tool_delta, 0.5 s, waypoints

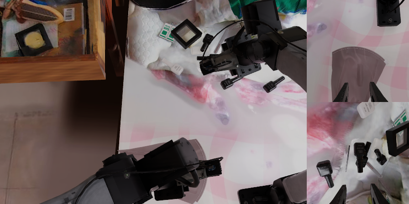R 203 725 345, -21 93 31, -35 -37 86, 38. L 68 690 40, 49 87 10, 13 3 -99, 35. Camera 815, 0 96 29, 100 0 0

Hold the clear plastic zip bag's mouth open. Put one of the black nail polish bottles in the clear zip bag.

R501506561501499501500 L473504551496486501499
